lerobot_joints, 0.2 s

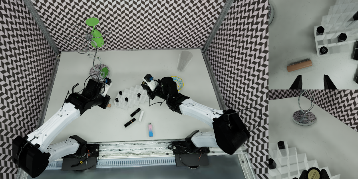R joints 33 75 36 17 -12 -16, 319 -58 174, 65 66 -37, 75 -64 17, 18. L joints -32 62 49 -42 -1 0, 248 154 158, 50 -30 -82, -52 -85 -1, 30. Camera -155 16 933, 50 -2 -86, -3 -100 0
{"right_j1.pos": 32.7, "right_j2.pos": 74.9, "right_j3.pos": 35.7, "right_j4.pos": 17.0, "right_j5.pos": -12.1, "right_j6.pos": -15.7, "right_grip.pos": 20, "left_j1.pos": -32.1, "left_j2.pos": 61.8, "left_j3.pos": 49.0, "left_j4.pos": -41.7, "left_j5.pos": -0.8, "left_j6.pos": 0.0, "left_grip.pos": 33}

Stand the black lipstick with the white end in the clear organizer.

{"right_j1.pos": 28.5, "right_j2.pos": 80.9, "right_j3.pos": 32.9, "right_j4.pos": 32.9, "right_j5.pos": -18.0, "right_j6.pos": -8.0, "right_grip.pos": 7, "left_j1.pos": -31.8, "left_j2.pos": 60.7, "left_j3.pos": 50.5, "left_j4.pos": -46.0, "left_j5.pos": -0.7, "left_j6.pos": -0.9, "left_grip.pos": 32}
